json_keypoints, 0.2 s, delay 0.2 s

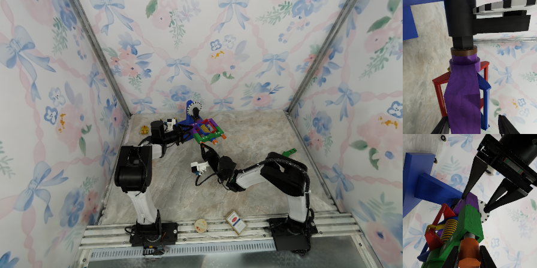R 350 76 160, 88 47 0, -19 36 91, 20. L 446 143 172, 48 -86 -16, 5 -15 99, 47. Camera -123 113 859, 62 -3 -78, -5 -100 1
{"right": {"points": [244.1, 19.3, 160.1, 353.6, 69.1, 142.2, 345.9, 83.3, 178.5]}, "left": {"points": [388.1, 246.1, 190.9, 447.7, 137.5, 204.8, 444.2, 147.9, 138.4]}}

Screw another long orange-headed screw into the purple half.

{"right": {"points": [242.4, 19.9, 160.7, 351.5, 70.7, 144.2, 344.2, 83.9, 178.3]}, "left": {"points": [390.0, 241.7, 183.0, 450.0, 133.1, 195.4, 444.7, 143.6, 128.9]}}
